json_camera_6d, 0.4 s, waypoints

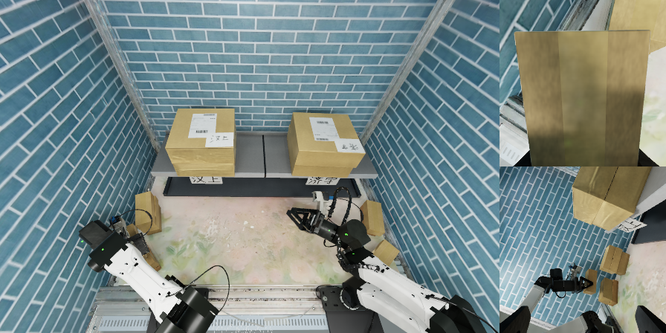R 142 154 683, -88 -44 17, 4 28 96, 91. L -399 285 692, -29 34 90, 83 -38 41, 60. Camera 881, 2 -64 -77
{"right": {"position": [0.142, 0.154, 0.683], "rotation": [0.464, -0.854, 0.234, 0.040, 0.284, 0.958], "gripper": 0.091}, "left": {"position": [-0.399, 0.285, 0.692], "rotation": [-0.476, -0.862, 0.175, 0.832, -0.376, 0.408], "gripper": 0.060}}

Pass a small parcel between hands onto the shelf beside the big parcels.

{"right": {"position": [0.142, 0.155, 0.683], "rotation": [0.464, -0.854, 0.236, 0.037, 0.285, 0.958], "gripper": 0.092}, "left": {"position": [-0.357, 0.228, 0.679], "rotation": [0.060, -0.990, -0.128, 0.920, 0.005, 0.391], "gripper": 0.019}}
